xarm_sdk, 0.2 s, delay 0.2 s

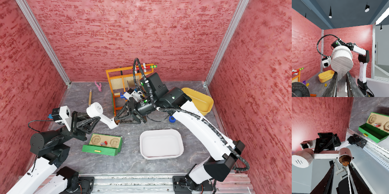R 161 35 390, -23 88 -42, 4 -42 -91, 31. L 151 112 429, 23 -87 44, -97 -24 4, 18. Camera -131 -60 883, 63 -1 -77, -1 -100 0
right.set_servo_cartesian([161.1, 35.3, 389.7, -114.8, 3.3, 13.1])
right.set_gripper_position(287)
left.set_servo_cartesian([150.9, 112.3, 429.0, 5.2, -63.6, 99.2])
left.set_gripper_position(165)

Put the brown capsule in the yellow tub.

right.set_servo_cartesian([165.8, 40.5, 379.4, -116.0, 3.8, 12.5])
right.set_gripper_position(259)
left.set_servo_cartesian([149.8, 112.3, 429.9, 4.2, -63.3, 99.9])
left.set_gripper_position(26)
